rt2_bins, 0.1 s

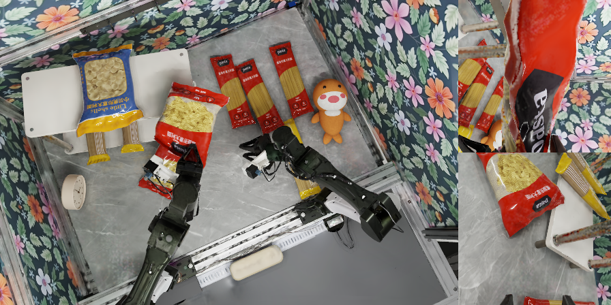R 268 -108 187, 47 71 -52, 74 1 67, 36. L 290 49 415, 82 -47 -33, 21 -29 93, 29. Camera 51 44 1524, 17 -7 -98, -41 -91 0

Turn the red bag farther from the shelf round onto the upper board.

0 131 131 123 127 144 119 189 140 127 128 126 129 145 197
